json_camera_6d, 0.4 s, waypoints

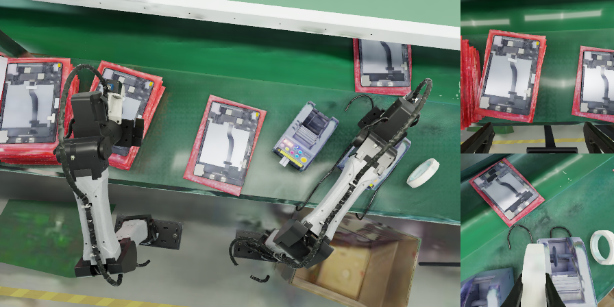R 403 -87 993, 44 -33 83, 72 68 -11, 20. L -266 -77 940, 5 -31 95, 99 14 0, 93. Camera 1219, 0 -17 -99
{"right": {"position": [0.403, -0.087, 0.993], "rotation": [0.533, -0.652, -0.540, 0.720, 0.684, -0.115], "gripper": 0.020}, "left": {"position": [-0.266, -0.077, 0.940], "rotation": [0.135, -0.938, -0.318, 0.990, 0.143, -0.001], "gripper": 0.093}}

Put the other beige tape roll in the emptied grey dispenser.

{"right": {"position": [0.467, -0.072, 0.988], "rotation": [0.519, -0.645, -0.561, 0.722, 0.682, -0.114], "gripper": 0.000}, "left": {"position": [-0.266, -0.077, 0.939], "rotation": [0.135, -0.938, -0.319, 0.990, 0.143, -0.001], "gripper": 0.093}}
